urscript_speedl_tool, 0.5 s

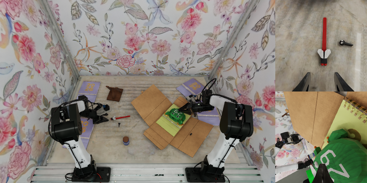R 288 790 497, -83 53 17, 50 84 -20, 0. L -202 841 468, 67 72 19, 25 2 -97, 40. Camera 878, 1 77 64, 100 -1 0

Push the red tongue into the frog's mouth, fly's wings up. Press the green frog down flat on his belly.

speedl(in_tool([0.000, 0.000, 0.000, 0.00, 0.00, 0.00]), a=5) # right
rq_move(255) # right
speedl(in_tool([-0.001, 0.002, 0.030, -0.02, 0.00, 0.03]), a=5) # left
rq_move(143) # left
